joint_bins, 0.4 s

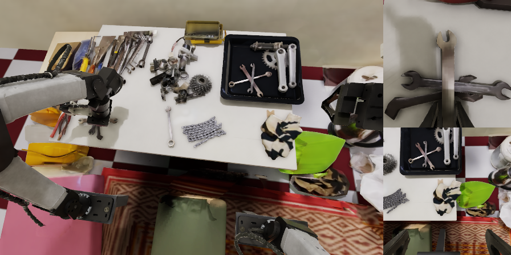R joints -14 77 97 -83 -6 -12, 274 -347 308, 47 1 -88, 0 -100 -1, 93. L joints -9 111 65 -54 -27 -109, 301 326 15, -7 46 -88, 99 12 -1, 23. Camera 102 -84 618, 32 9 -94, 12 -99 -6

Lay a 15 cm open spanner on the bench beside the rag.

128 128 128 128 128 128 255 106 114 139 105 128 132 0
